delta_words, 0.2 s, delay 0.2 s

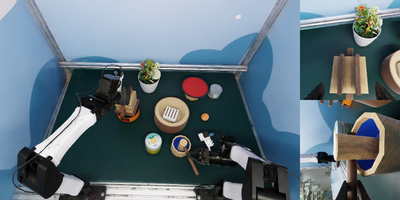R 192 819 244, -93 33 19, 36 92 15, 15. L -132 659 493, 18 64 75, 97 0 -23, 74. Camera 901, 1 83 56, 100 -1 0

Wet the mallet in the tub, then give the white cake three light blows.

R left 1 near 4 tipnear 2 tipleft 1 close 15 L open 1
